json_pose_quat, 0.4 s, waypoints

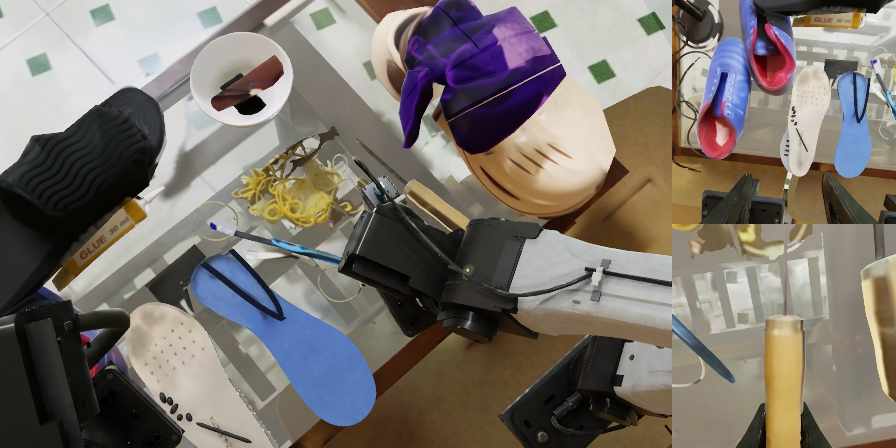R 204 -152 15, 23 -7 -97, -14 -99 4, 22. L 252 143 229, 29 4 -96, 11 -99 -1, 51. Camera 153 4 746, 21 -17 -96, -64 -77 0
{"right": {"position": [0.204, -0.152, 0.015], "rotation": [0.029, 0.991, -0.065, 0.117], "gripper": 0.022}, "left": {"position": [0.252, 0.143, 0.229], "rotation": [0.012, -0.987, -0.056, -0.147], "gripper": 0.051}}

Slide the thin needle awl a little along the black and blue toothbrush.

{"right": {"position": [0.206, -0.148, 0.018], "rotation": [0.015, 0.990, -0.072, 0.123], "gripper": 0.012}, "left": {"rotation": [0.013, -0.987, -0.056, -0.147], "gripper": 0.052}}
